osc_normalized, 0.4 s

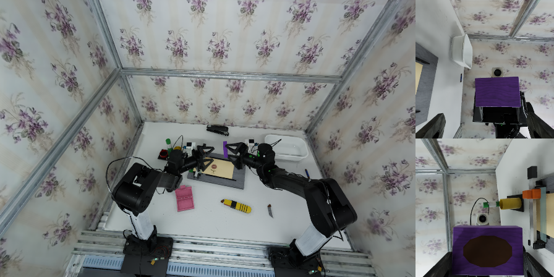R 388 -14 200, 48 85 -19, -9 -17 -98, 70. L 376 68 181, 52 -85 -3, 6 0 100, 87. Camera -127 58 889, 65 4 -76, 7 -100 1

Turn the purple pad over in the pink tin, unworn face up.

[0.026, -0.020, -0.059, 0.028, 0.015, -0.004, -0.39, 0.030, -0.066, 0.001, -0.096, 0.010, 0.014, -0.86]
